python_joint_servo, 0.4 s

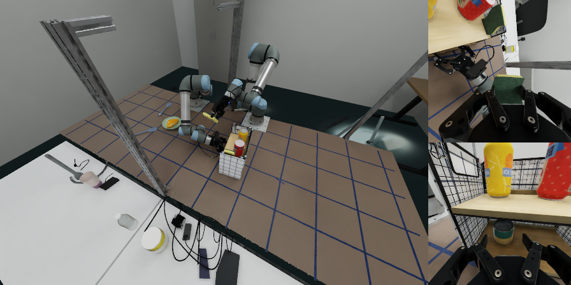R joints 115 -36 84 -157 -22 -72, 498 283 75, -29 90 -34, 95 31 1, 85. L joints -100 -79 -133 -3 84 -86, 508 140 331, 80 -17 -58, 55 -18 81, 59. Camera 1221 500 955, -60 -30 -74, -45 89 1
right.servo_j([2.006, -0.622, 1.473, -2.738, -0.386, -1.263])
right.gripper.move(0.085)
left.servo_j([-1.738, -1.376, -2.321, -0.051, 1.468, -1.494])
left.gripper.move(0.059)

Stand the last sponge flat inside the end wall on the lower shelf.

right.servo_j([2.000, -0.632, 1.478, -2.722, -0.386, -1.273])
left.servo_j([-1.746, -1.380, -2.320, -0.044, 1.478, -1.501])
left.gripper.move(0.019)
